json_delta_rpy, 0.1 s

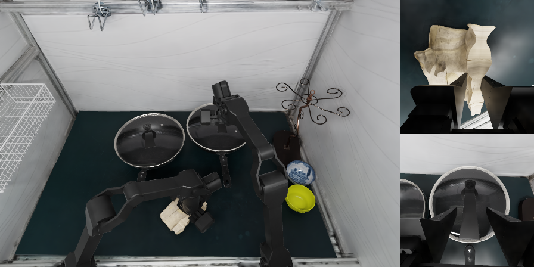R 523 -174 202, 59 -2 -81, 0 -100 2, 56. L 192 -39 31, -2 4 -100, -75 -66 -1, 20. Camera -136 -66 890, 65 -2 -76, -2 -100 0

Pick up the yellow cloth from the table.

{"left": {"grip": 0.19}}
